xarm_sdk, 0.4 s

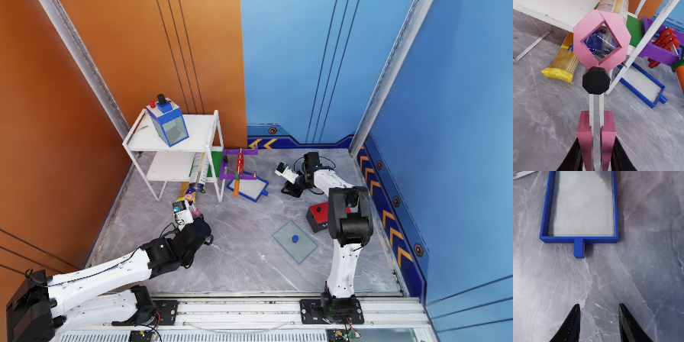R 458 -188 72, 33 55 -77, 86 -51 1, 35. L 264 145 163, 88 2 -47, 17 -95 27, 24. Camera -125 -63 879, 64 0 -76, -1 -100 -1
right.set_servo_cartesian([457.9, -188.3, 71.7, 179.5, -39.5, 59.9])
right.set_gripper_position(306)
left.set_servo_cartesian([264.0, 145.0, 162.8, 150.2, -56.8, 35.9])
left.set_gripper_position(206)

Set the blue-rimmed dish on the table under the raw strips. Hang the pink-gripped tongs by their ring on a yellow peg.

right.set_servo_cartesian([457.9, -188.2, 68.7, 179.8, -39.3, 59.6])
right.set_gripper_position(311)
left.set_servo_cartesian([269.7, 101.7, 171.6, 131.6, -73.2, 49.3])
left.set_gripper_position(0)
